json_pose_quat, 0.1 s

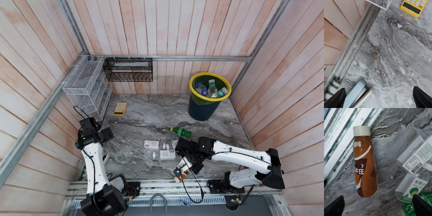R 103 -63 141, 6 11 -99, 76 64 12, 90. L 243 428 181, 48 23 -85, 45 -89 2, 90. Camera -110 87 895, 62 -2 -78, -3 -100 1
{"right": {"position": [0.103, -0.063, 0.141], "rotation": [0.006, 0.422, 0.904, 0.065], "gripper": 0.090}, "left": {"position": [0.243, 0.428, 0.181], "rotation": [0.056, -0.934, -0.223, -0.272], "gripper": 0.090}}

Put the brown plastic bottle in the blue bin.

{"right": {"position": [0.093, -0.090, 0.125], "rotation": [0.007, 0.411, 0.912, -0.007], "gripper": 0.091}, "left": {"position": [0.243, 0.428, 0.180], "rotation": [0.056, -0.935, -0.223, -0.272], "gripper": 0.091}}
